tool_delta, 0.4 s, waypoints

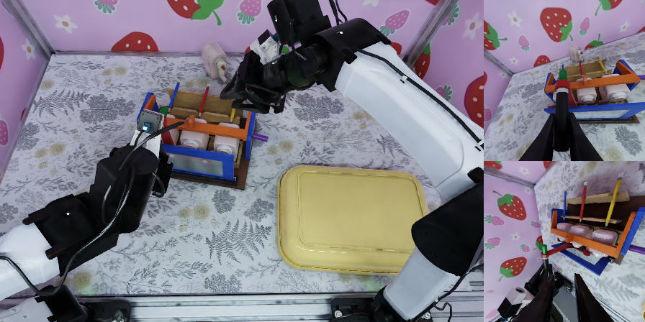R -7 444 371, -69 70 19, 70 71 -7, 27. L -161 499 297, 2 42 91, 95 27 -14, 18. Camera 696, 2 88 47, 100 -3 0

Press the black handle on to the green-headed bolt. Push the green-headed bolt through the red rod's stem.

L490508504499500500482
